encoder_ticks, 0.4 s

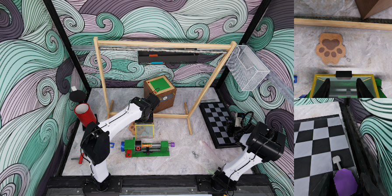R joints -44 105 34 38 -30 -18, 356 -517 50, 87 -12 -48, -14 -99 -1, 47. L joints -40 102 88 -63 -13 -40, 314 84 156, 32 2 -95, 2 -100 -1, 42. Camera -128 68 888, 65 0 -76, -1 -100 0
1552,3247,2433,2477,1702,1843,47,1591,3209,3053,1336,1905,1595,42

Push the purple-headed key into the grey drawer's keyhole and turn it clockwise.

1564,3248,2439,2476,1702,1837,42,1582,3095,2990,1357,1955,1760,42
